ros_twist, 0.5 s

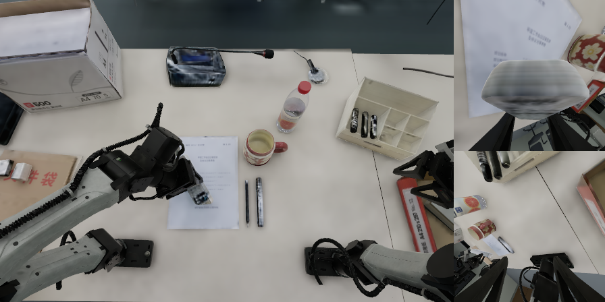R 196 -423 169, 14 38 -92, -56 -73 -39, 68. L 186 105 93, 6 -47 -88, 36 -81 45, 47. Camera 54 2 728, 34 2 -94, 4 -100 0

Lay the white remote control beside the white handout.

right_twist: {linear: {x: -0.032, y: -0.104, z: -0.033}, angular: {x: -0.34, y: -0.09, z: 0.61}}
right_gripper: {position: 0.070}
left_twist: {linear: {x: -0.031, y: 0.132, z: -0.030}, angular: {x: 0.40, y: 0.36, z: -0.41}}
left_gripper: {position: 0.002}
